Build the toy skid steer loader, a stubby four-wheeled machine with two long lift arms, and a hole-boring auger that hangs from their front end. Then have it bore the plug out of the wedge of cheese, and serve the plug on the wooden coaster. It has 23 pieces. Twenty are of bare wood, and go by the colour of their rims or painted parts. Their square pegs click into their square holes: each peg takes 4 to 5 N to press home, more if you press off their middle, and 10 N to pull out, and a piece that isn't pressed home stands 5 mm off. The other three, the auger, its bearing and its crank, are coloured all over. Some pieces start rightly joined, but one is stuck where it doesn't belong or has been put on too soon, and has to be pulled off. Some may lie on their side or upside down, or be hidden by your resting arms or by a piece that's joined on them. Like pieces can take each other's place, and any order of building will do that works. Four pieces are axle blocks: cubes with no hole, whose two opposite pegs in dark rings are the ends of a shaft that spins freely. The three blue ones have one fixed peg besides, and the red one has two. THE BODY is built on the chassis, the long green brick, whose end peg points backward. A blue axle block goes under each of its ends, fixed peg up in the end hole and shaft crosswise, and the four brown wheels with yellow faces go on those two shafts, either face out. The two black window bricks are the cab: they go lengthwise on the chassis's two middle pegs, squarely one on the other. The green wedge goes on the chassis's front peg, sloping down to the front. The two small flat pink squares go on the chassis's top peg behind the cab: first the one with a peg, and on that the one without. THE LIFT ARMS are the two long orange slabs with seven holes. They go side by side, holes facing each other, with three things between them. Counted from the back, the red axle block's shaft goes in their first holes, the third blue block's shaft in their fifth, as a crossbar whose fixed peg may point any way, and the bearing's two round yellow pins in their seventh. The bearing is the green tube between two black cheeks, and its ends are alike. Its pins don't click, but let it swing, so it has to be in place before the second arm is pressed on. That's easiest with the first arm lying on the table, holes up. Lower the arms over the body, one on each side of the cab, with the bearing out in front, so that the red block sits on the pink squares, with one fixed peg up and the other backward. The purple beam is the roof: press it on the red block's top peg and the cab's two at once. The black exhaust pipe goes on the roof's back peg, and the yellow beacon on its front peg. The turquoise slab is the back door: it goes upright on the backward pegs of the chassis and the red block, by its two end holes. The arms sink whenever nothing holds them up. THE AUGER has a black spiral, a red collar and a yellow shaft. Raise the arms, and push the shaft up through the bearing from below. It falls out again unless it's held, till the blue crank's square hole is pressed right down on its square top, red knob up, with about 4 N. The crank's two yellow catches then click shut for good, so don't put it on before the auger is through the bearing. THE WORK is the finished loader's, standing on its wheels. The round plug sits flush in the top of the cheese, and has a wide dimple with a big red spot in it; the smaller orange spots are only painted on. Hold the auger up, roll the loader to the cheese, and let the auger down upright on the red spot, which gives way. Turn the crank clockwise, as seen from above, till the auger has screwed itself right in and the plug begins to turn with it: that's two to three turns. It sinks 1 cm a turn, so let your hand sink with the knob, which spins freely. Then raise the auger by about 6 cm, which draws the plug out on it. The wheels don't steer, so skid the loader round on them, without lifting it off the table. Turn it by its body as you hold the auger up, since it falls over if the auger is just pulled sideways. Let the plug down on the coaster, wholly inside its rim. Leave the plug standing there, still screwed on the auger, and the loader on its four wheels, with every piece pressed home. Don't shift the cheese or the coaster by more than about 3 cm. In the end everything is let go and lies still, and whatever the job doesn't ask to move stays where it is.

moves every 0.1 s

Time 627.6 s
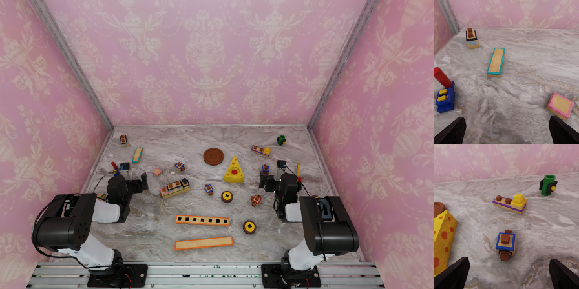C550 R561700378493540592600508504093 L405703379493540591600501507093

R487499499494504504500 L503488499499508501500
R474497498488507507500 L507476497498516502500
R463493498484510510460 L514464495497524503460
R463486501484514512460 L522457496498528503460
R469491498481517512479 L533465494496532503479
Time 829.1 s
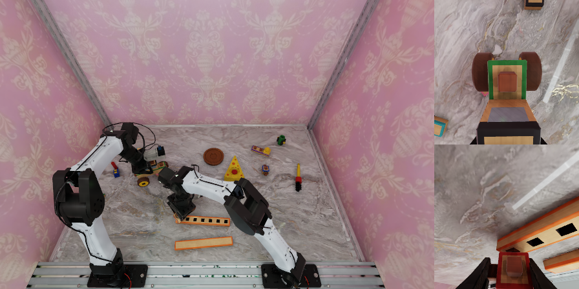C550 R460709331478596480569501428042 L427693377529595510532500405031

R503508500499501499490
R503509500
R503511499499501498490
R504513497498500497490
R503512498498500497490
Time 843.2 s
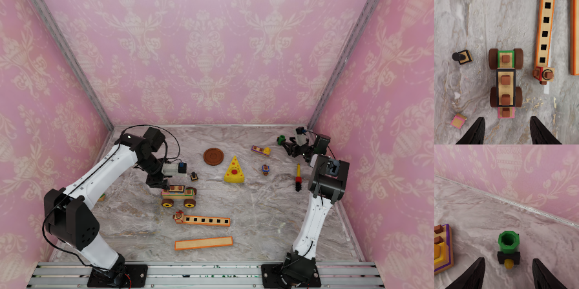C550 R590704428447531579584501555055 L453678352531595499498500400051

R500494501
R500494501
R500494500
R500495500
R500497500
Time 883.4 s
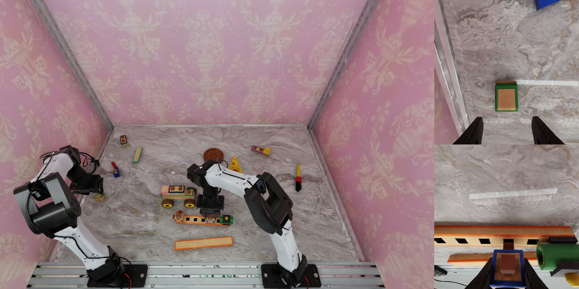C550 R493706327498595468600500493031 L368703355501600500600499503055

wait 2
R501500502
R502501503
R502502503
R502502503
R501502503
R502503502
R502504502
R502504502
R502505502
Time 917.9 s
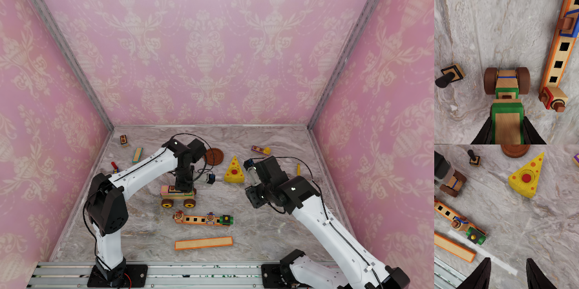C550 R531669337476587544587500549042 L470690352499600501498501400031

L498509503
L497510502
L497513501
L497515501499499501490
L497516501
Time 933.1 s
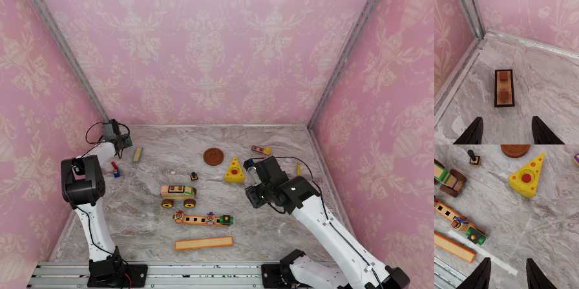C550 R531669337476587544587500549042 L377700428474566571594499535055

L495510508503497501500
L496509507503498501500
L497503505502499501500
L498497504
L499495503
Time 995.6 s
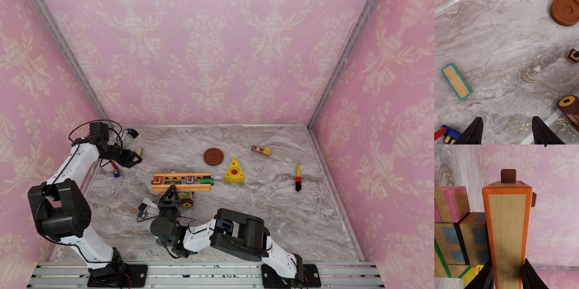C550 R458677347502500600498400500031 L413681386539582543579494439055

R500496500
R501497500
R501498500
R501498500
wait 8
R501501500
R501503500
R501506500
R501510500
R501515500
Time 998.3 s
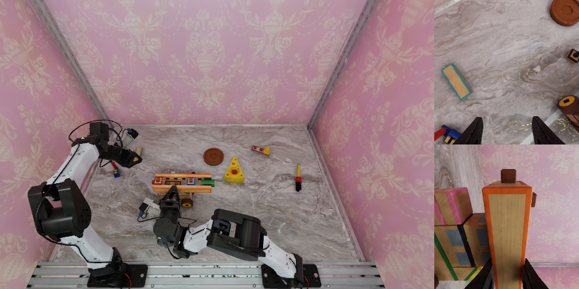C550 R459679348502499600503400498031 L413681386539582543579494439055

R501522499499500495490
R501523499499500494490
R501523499499500494490
R501521500499500494490
R501512500499500496490
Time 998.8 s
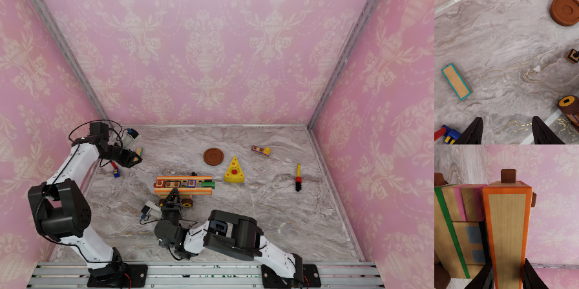C550 R459684348502499600498400499031 L413681386539582543579494439055

R500502500
R499497500
R499497500
R499497500
R499497500
R499497500
R499497500
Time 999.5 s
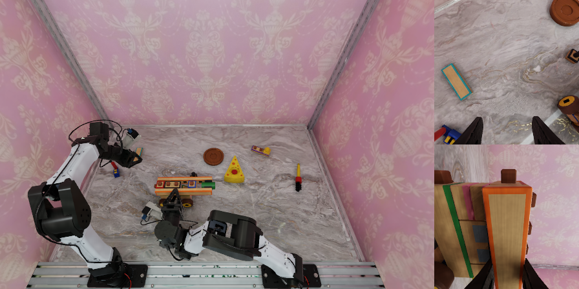C550 R459685348502500600497400500031 L413681386539582543579494439055

R500497500
R500497500
R500497500
R500497500
R501498500
R503499500
R502502500500500505490
R502505500500500508490
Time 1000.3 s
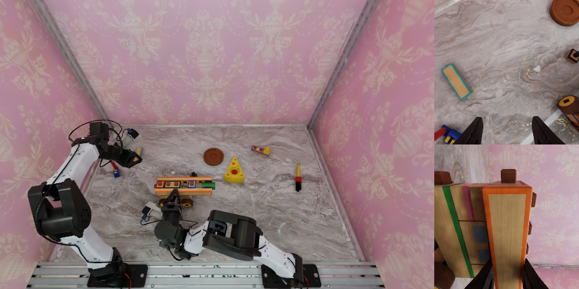C550 R459685348502500600499400500031 L413681386539582543579494439055

R502506500500500510490
R502509500500500511490
R502511500500500511490
R502511500500500508490
R502511500500500505490
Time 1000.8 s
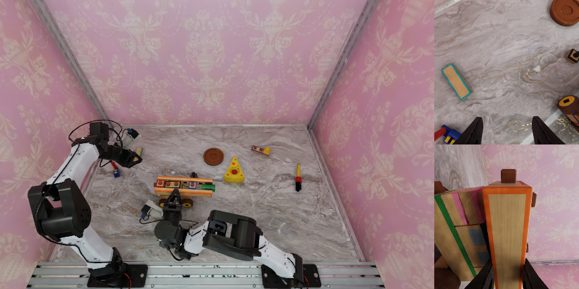C550 R459685348502500600512401499031 L413681386539582543579494439055

R502511500
R502511500
R502511500
R502511500
R502511500
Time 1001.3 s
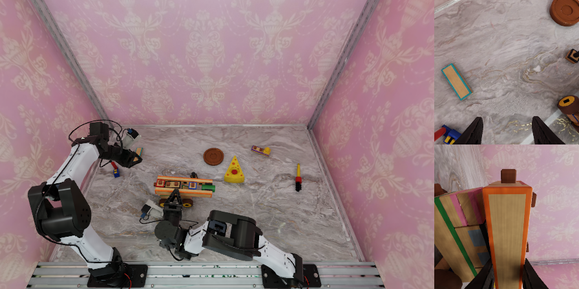C550 R459686348502499600514401499031 L413681386539582543579494439055

R502510500
R501506500
hold
hold
hold
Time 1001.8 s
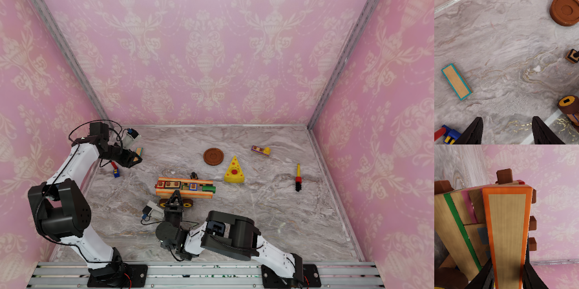C550 R459688347502500600513401499031 L413681386539582543579494439055

R500500500500500500514
R500499500
R500499500500500500527
R500500500500500500517
R500500500500500500509
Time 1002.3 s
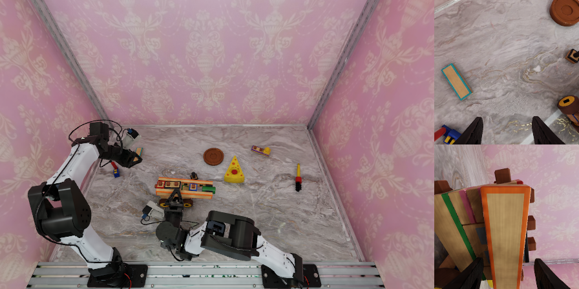C550 R459688348502499600514401499060 L413681386539582543579494439055

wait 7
R499500492
R499500485
R498500478
R498500474
R497500468
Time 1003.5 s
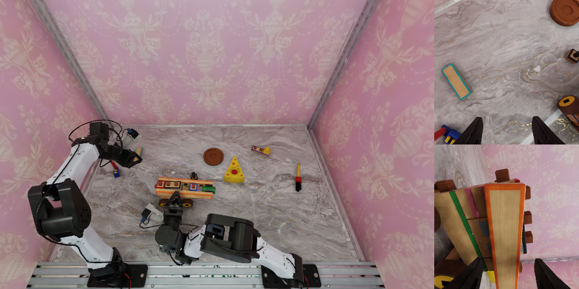C550 R459688343503499600515401499060 L413681386539582543579494439055

R498500466
R510491471
R521483478
R531474485
R533460490
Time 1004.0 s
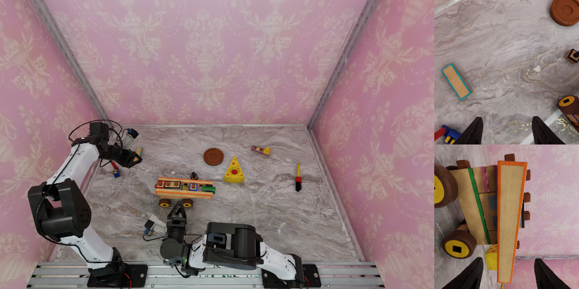C550 R465687335503500600509400499060 L413681386539582543579494439055

R533454492500500506500
R533459494500500505500
R531469496
R528477498499499501500
R521485499498499501500
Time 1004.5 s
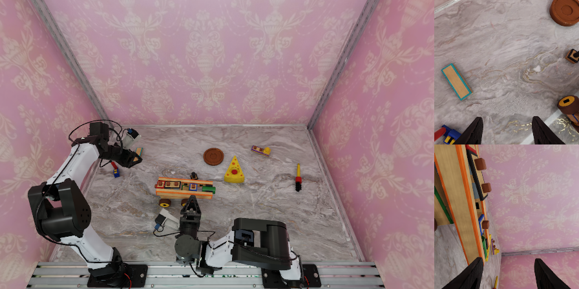C550 R478674333504500600514401499060 L413681386539582543579494439055

R514490499497499501500
R509493500496498501500
R508498501495498500500
R511497503494498500500
R514494504493498502500
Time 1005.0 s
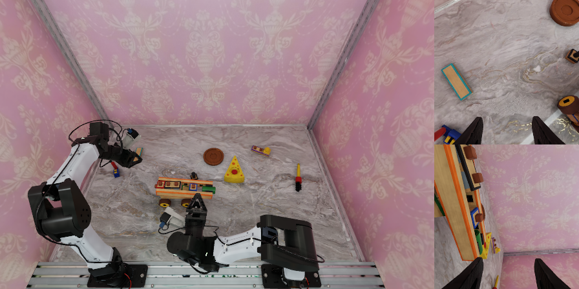C550 R482671334502504600516401504060 L413681386539582543579494439055

R524490506490498504500
R531488508488498506500
R537486511486497507500
R539488513484497507500
R540492514483496506500
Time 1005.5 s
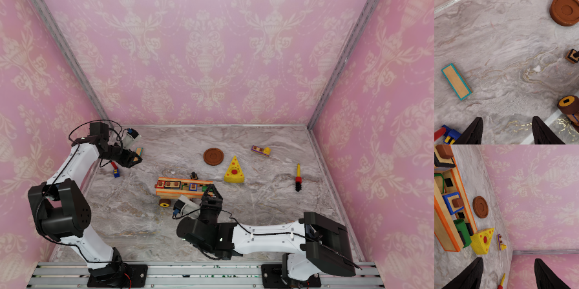C550 R495665339500518598527405518060 L413681386539582543579494439055

R540499513482496504500
R539504513482495503500
R536505514481494503500
R535506514481493504500
R533506514482492504500
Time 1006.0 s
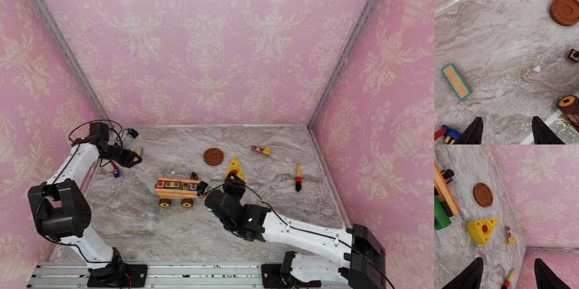C550 R512662348497537593536414536060 L413681386539582543579494439055

R530507514482491504500
R527508514482490504500
R525508515482489504500
R522504515482489506500
R518497516484488508500
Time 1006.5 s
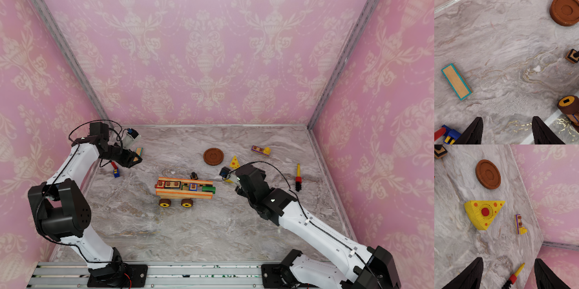C550 R529667357494558582542427554060 L413681386539582543579494439055

R516493517485488510500
R514497519485487510500
R513503519484487509500
R512504519484487509500
R511503519485487509500
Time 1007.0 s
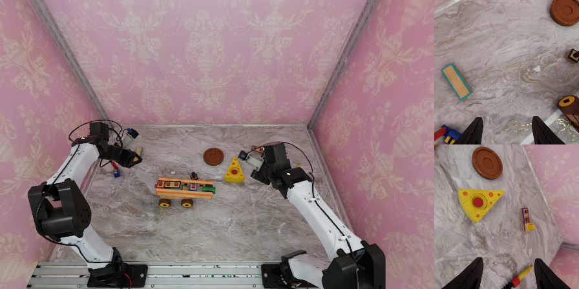C550 R541668367486570570547443567060 L413681386539582543579494439055

R511502520486488510500
R512503521486488510500
R512505521485488510500
R512506521485489510500
R511508520485490511500
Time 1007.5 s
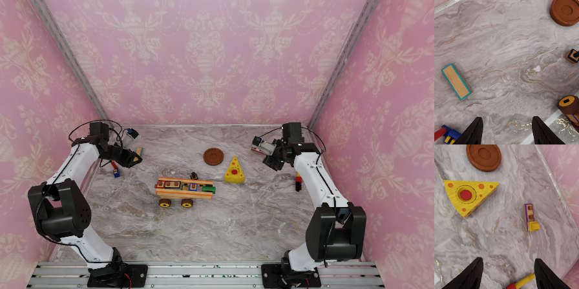C550 R553672381475581553549464579060 L413681386539582543579494439055

R510509518484490511500
R509511518484491511500
R509513518483491511500
R508515516483491511500
R507517515482492512500
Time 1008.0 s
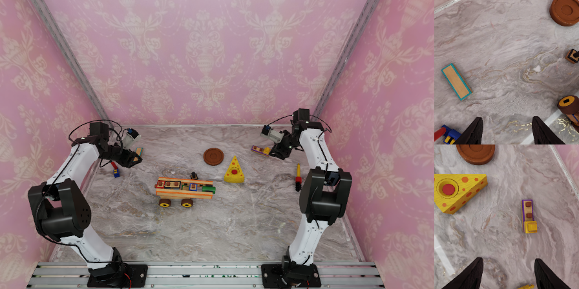C550 R562679395465586537548483586060 L413681386539582543579494439055

R505518513484493511500
R504519512486494510500
R502521511489494508500
R501521513492495507500
R499522512494496506500
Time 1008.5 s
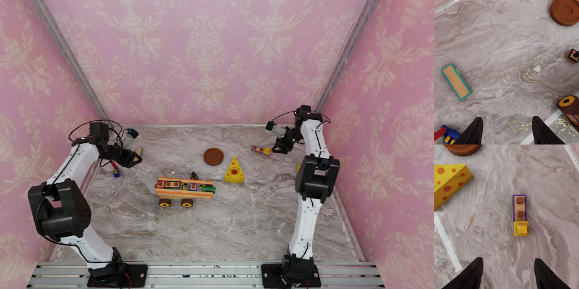C550 R568689407460587527547494588060 L413681386539582543579494439055

R497520510495496506500
R496516508496497505500
R494508502497497505500
R494506500497497505500
R493505499497497505500
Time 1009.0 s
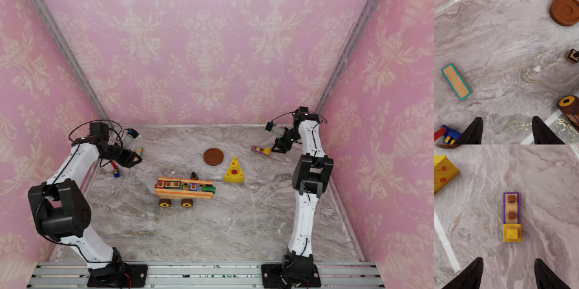C550 R569695412459588526546496589060 L413681386539582543579494439055

R494506501497498505500
R493509498496498505500
R493507496496498505500
R492506496496498505500
R493504498497498505500
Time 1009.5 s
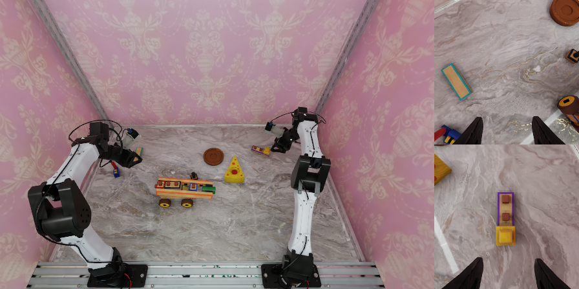C550 R570698415459587526546496589060 L413681386539582543579494439055

R493505498497498505500
R492505496496498505500
R492504494496498505500
R492502493496498505500
R491500491496498505500
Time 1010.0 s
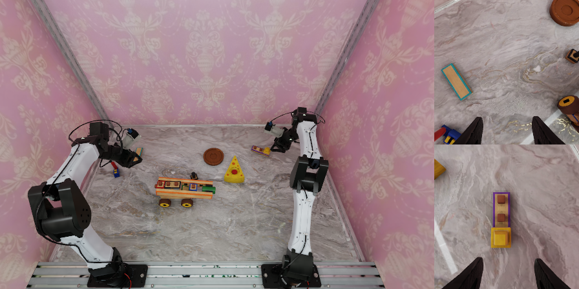C550 R570699416459587526546496589060 L413681386539582543579494439055

R491500492497498505500
R492500492497498505500
R492500492497498505500
R492500492497498504500
R494500494497498503500
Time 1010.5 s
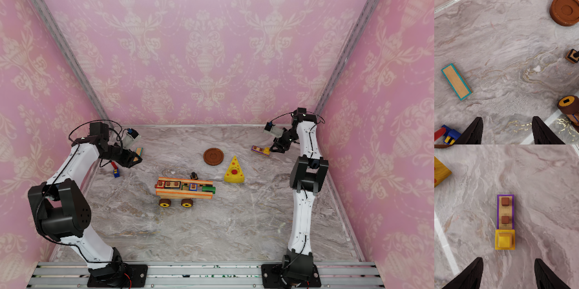C550 R569699415456587524545499589060 L413681386539582543579494439055

R496500496
R498500498
hold
hold
hold
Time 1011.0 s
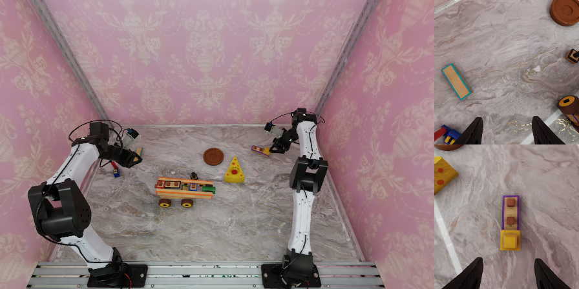C550 R568699414454586522544501590060 L413681386539582543579494439055

hold
hold
hold
hold
hold
hold
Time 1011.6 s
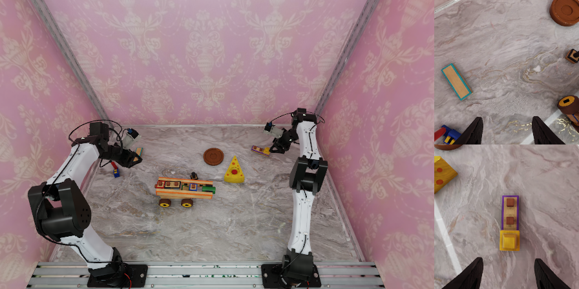C550 R568699414454586522544501590060 L413681386539582543579494439055

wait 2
R494512504
R489521506
R490522506
R488516508
R488509511504501499500
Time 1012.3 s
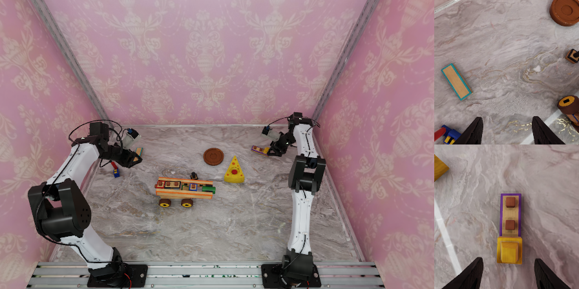C550 R566707415454586521543502590060 L413681386539582543579494439055

R489513508502502499500
R491511506
R494502507503502498500
R495500507503502498500
R496502505502502498500
